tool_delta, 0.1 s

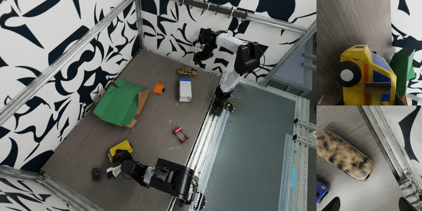R 297 814 834, -15 97 21, 83 1 56, 74. L -210 894 208, -66 43 61, -24 -90 37, 49. Camera 944, 0 87 50, 100 0 0

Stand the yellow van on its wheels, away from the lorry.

R500500500500500500501 L496505503494498502487
